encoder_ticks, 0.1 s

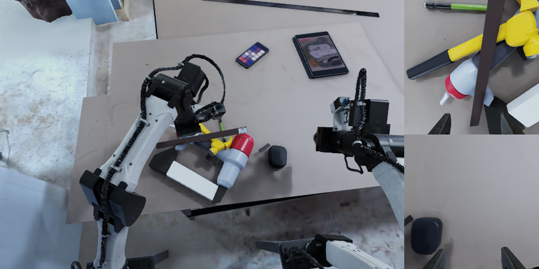R joints -9 74 63 -50 2 0, 311 -357 178, 47 -11 -87, -17 -98 4, 53. L joints -32 130 135 -84 2 50, 398 44 167, 13 -12 -98, -98 -14 -12, 47. Camera 80 26 791, 42 -2 -91, -10 -100 -2
1942,2887,2765,1477,2072,2044,53,1683,3530,3579,1090,2069,2619,47

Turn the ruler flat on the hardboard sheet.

1864,2956,2852,1353,1996,1886,52,1651,3595,3659,1069,2113,2595,48
